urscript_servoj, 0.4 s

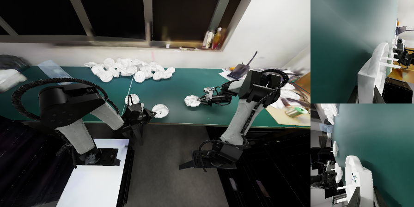R joints -27 135 88 -65 -63 -36, 388 -337 27, 24 87 -42, 8 -45 -89, 19. L joints -48 106 22 56 5 -82, 253 7 29, 53 -72 -45, 19 -42 89, 18. Camera -71 -4 557, 62 1 -78, 2 -100 0
servoj([-0.4634, 2.3581, 1.5306, -1.1329, -1.0938, -0.6332]) # right
rq_move(205) # right
servoj([-0.8380, 1.8468, 0.3908, 0.9842, 0.0832, -1.4308]) # left
rq_move(205) # left

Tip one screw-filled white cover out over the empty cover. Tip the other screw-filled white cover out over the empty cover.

rq_move(213) # right
servoj([-0.8368, 1.8459, 0.3925, 0.9715, 0.0826, -1.4303]) # left
rq_move(216) # left
